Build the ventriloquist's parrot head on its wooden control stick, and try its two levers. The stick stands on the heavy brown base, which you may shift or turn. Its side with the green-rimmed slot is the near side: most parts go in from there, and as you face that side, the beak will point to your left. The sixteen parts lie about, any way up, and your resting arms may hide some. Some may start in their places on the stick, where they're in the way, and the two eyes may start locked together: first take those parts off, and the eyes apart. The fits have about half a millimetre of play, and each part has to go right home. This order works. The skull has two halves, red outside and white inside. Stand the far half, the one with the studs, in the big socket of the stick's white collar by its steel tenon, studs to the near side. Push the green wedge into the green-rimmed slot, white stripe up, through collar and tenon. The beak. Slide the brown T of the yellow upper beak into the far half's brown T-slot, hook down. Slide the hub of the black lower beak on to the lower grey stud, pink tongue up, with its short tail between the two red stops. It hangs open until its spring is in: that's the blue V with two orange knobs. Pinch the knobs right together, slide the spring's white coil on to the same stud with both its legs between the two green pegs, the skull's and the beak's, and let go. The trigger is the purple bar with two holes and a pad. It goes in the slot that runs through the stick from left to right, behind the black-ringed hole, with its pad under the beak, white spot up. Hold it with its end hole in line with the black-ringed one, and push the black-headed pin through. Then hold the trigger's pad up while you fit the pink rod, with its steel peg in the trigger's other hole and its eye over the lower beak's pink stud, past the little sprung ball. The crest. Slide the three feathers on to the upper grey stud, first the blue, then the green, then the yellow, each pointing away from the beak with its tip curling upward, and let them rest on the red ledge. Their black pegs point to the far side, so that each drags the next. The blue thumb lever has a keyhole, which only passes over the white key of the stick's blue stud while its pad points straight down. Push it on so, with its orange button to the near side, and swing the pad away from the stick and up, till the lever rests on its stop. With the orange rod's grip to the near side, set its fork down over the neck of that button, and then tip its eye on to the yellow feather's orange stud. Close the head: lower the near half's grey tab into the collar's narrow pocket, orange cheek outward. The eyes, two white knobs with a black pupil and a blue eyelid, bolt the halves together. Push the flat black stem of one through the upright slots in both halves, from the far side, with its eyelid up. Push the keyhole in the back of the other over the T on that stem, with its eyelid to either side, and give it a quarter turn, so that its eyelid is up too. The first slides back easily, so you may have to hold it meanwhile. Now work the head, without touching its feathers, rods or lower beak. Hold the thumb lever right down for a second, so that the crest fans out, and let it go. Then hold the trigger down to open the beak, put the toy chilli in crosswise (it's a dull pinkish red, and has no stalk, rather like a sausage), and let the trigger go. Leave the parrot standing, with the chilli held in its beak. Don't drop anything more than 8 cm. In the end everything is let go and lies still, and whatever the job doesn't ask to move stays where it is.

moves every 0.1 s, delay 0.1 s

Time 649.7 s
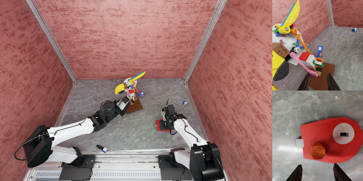C551 R550710337491597524599506512048 L486664362559526577569534436027

hold
hold
hold
hold
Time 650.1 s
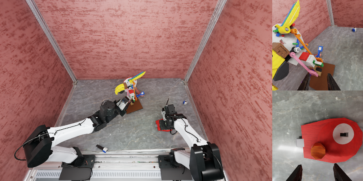C551 R550709337490597524599507513048 L486664362559526577569534436027

R499508503
R499515505501500499500
R498516505
R499520503
R500519502
R500519503
